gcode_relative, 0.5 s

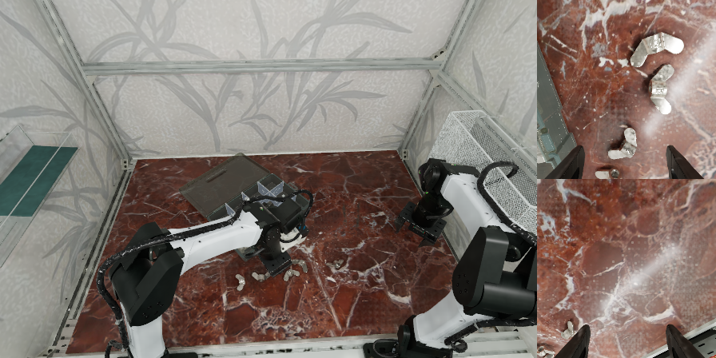R 266 -373 123, -1 2 -100, -70 -72 0, 59. L 236 7 73, 11 -14 -98, -87 -50 -3, 62. Camera -120 36 816, 67 -3 -74, -5 -100 0

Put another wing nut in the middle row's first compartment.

T1 G91 G1 X0.0 Y0.0 Z0.0 A0.0 B0.0 C0.0 S59.9
T2 G91 G1 X-9.8 Y-22.8 Z-26.7 A-3.0 B-0.9 C-1.8 S62.2
